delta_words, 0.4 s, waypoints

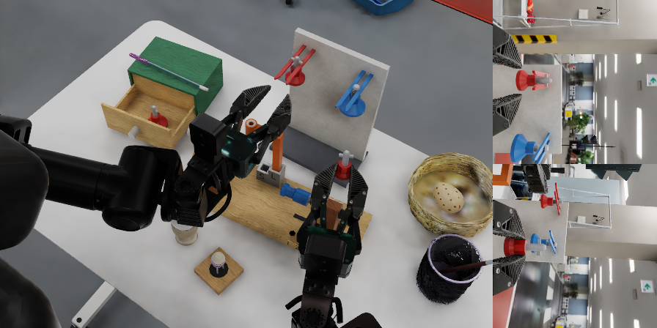R 152 738 522, 26 -10 96, 96 -4 -26, 19. L 52 739 683, 55 -6 83, 83 0 -55, 33. Camera 967, 0 81 59, 100 0 0

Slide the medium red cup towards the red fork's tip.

R right 4 up 2 near 2 tipaway 1 cw 1 tipleft 2 close 19 L right 10 down 3 away 17 tipaway 0 open 1
